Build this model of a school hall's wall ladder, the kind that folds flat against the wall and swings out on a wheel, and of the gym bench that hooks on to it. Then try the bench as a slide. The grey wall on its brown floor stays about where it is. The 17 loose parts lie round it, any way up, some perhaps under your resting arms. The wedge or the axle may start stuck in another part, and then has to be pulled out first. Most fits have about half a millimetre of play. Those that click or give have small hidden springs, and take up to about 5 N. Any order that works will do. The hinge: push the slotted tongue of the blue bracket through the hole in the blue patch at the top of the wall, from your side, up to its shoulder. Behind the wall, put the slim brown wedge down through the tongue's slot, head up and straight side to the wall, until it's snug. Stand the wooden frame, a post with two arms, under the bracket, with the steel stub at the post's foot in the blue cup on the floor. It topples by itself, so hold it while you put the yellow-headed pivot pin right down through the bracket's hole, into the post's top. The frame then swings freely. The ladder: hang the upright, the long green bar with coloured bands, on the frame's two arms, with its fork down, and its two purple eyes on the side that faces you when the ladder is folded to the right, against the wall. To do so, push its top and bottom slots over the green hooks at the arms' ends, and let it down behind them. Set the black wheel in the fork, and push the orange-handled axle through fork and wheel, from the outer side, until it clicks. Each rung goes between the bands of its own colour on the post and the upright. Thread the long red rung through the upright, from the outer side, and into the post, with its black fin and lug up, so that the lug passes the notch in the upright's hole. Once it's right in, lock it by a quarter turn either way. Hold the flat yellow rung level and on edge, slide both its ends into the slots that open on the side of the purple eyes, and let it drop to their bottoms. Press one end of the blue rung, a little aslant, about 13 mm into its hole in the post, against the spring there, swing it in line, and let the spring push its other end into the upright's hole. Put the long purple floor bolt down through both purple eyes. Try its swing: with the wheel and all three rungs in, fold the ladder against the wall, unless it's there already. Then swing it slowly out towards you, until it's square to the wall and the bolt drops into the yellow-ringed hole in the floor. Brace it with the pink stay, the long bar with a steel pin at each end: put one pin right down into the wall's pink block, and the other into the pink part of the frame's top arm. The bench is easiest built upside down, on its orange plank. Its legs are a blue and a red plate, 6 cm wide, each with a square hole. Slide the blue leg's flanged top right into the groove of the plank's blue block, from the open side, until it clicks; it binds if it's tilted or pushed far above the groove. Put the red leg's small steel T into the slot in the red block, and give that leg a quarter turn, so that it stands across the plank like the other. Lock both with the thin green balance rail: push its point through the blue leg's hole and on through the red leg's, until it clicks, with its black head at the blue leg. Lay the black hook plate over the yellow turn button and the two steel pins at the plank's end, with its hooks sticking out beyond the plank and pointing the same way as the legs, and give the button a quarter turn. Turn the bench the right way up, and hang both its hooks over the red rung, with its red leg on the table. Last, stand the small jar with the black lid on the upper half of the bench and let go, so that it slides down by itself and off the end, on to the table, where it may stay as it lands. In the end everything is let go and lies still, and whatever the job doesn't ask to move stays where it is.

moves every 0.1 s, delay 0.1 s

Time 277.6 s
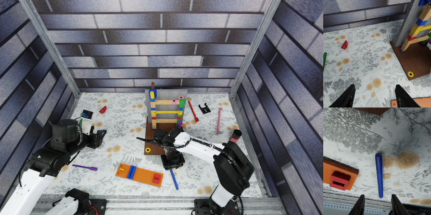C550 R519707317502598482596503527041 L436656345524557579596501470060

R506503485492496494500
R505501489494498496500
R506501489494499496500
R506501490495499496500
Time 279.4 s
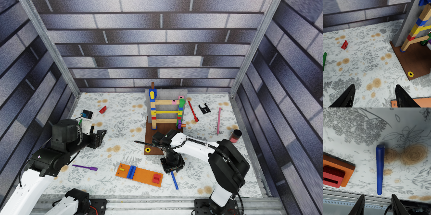C550 R520709314505597477595502530041 L436656345524557579596501470060

R505500494497500497500
R505500494497500497500
R505500494497500497500
R505500494497500497500
R504500495497500497500
R503500496498500498500
R502499498
hold
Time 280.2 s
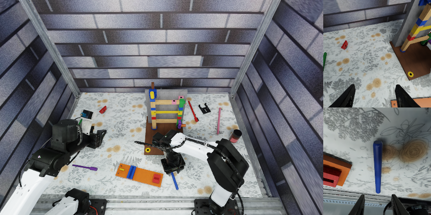C550 R521709313507597475595501530041 L436656345524557579596501470060

hold
R498505499
R497511499501499501500
R498516497
R498518497
R496516499
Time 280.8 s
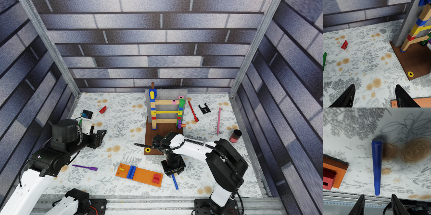C550 R522712311509596474595500531041 L436656345524557579596501470060

R495512502
R495510502501501502500
R496510501
R498510500
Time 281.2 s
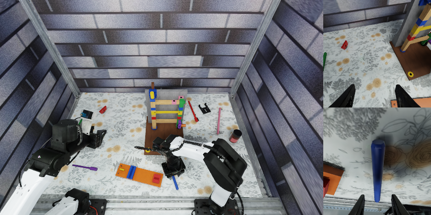C550 R522715311508596474595500532041 L436656345524557579596501470060

R498509500
R497506501
R497505501501501501500
R497505501
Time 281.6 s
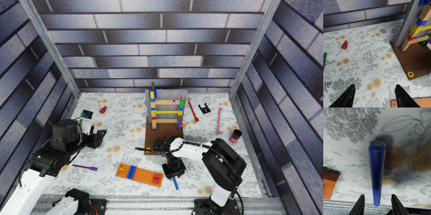C550 R522717310508596474595500531041 L436656345524557579596501470060

R498505500
R498505500
R498504501
R497503501
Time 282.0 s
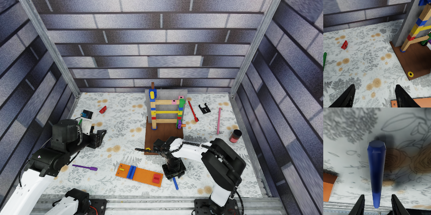C550 R522718310509596474595500532041 L436656345524557579596501470060

R497502502
R497502502
R497502501
R497502502
R497502501
R497502501
R497502502
R497502502
R497502502
R497502502
R497502502
R498502501
R499501501
